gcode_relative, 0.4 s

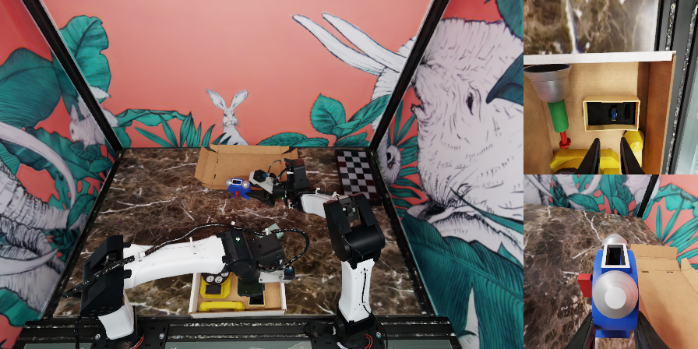R 422 -26 127, 27 91 -31, 95 -20 22, 32. L 114 -50 91, 1 -19 -98, -100 0 0, 21. Camera -126 -58 870, 64 -1 -77, -1 -100 0

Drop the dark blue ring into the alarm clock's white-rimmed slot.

T1 G91 G1 X0.3 Y-0.2 Z0.0 A0.0 B0.0 C0.0 S10.1
T2 G91 G1 X-1.4 Y-0.3 Z-8.2 A0.5 B0.1 C-0.3 S21.0
